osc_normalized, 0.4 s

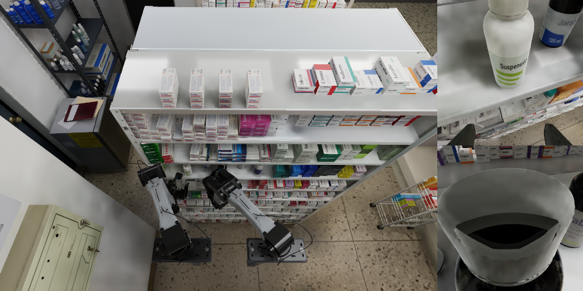R 444 17 35, 91 -28 -31, -29 -96 1, 47. L 366 238 38, 79 -27 -54, -32 -95 0, 65. Camera -89 45 1226, 51 0 -86, 0 -100 1

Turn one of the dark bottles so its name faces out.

[0.062, 0.048, 0.056, 0.035, 0.005, 0.139, -0.66, 0.000, 0.000, 0.000, 0.000, 0.000, 0.000, -0.39]
